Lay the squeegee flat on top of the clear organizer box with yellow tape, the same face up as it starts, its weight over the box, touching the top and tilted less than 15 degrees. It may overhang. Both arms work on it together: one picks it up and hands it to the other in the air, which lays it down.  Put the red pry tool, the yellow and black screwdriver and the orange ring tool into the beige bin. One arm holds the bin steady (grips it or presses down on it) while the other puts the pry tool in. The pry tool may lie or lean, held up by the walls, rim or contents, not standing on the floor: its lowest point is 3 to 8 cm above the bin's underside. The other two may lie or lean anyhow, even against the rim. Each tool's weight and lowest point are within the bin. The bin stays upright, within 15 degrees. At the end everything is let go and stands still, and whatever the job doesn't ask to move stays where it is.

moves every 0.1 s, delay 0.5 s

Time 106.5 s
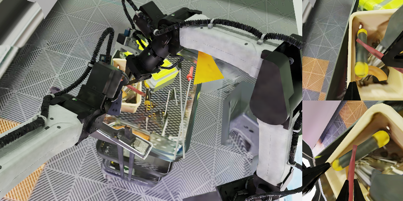C561 R499637336447582480562554557008 L486639327505576564600500492000

R499497493500515498492 L500502499
R497500499501511499492 L500502499
R498501503502508500492 L499502499
R499503504502506499492 L499502499
R500505504502505499492 L499502499
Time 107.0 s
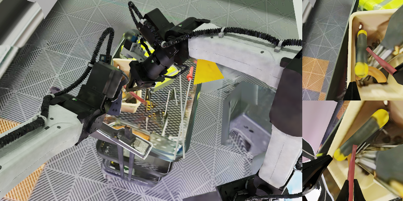C561 R502636329447583484571554545008 L486639327505576564600500492000

R500502504503504499492 L500502499
R500498504503504500492 L500502499
R500498504503504500492 L500502499
R500499504503504500492 L500502499
R499499503503504499492 L499502499
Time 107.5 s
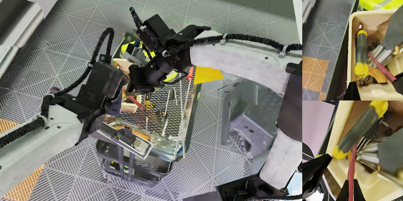C561 R501637327446583487575554538008 L486639327505576564600500492000

R499499503503504499492 L499502499
R500498504503504499492 L499502499
R500498504503503499492 L500502499
R500498504503503499492 L500502499
R500498503503503499492 L500502499
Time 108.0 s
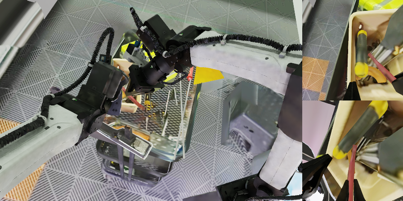C561 R501637327446583487575554538008 L486639327505576564600500492000

R500498504503503499492 L499502499
R500498504503503499492 L499502499
R500498504503503499492 L499502499
R500498504503503499492 L500502499
R500498504503503499492 L500502499
R500499503503503499492 L500502499
R500498504503503500492 L499502499
R500499503 L499502499
R501498502 L499502499
R501499501 L500502499
L500502499
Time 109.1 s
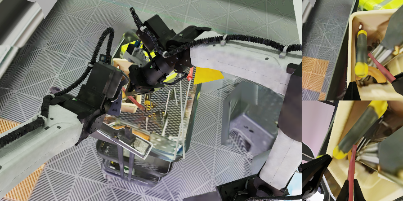C561 R501637327446584488576554537008 L486639327505576564600500492000

L500502499
L499502499
L499502499
L499502499
R501498499 L500502499
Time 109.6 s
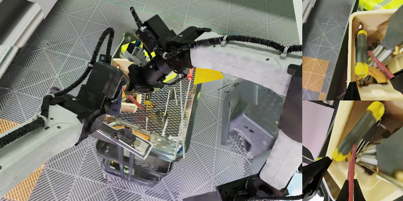C561 R501637328446584490576553537008 L486639327505576564600500492000

R501498499 L500502499
R501499499 L500502499
R501499498 L499502499
R500499498 L499502499
R501502498 L499502499
R501505498499499499492 L500502499
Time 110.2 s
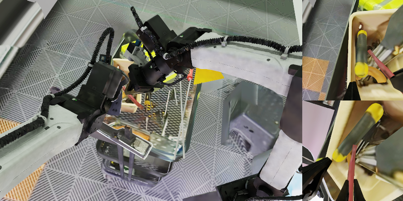C561 R501637328446584491576553537008 L486639327505576564600500492000

R501506498 L500502499
R501509497498499498492 L500502499
R501512498498499498492 L500502499
R502514498497499498492 L499502499
R502516497497499498492 L499502499
R502517497497499498492 L499502499
R500500500500500500492 L500502499
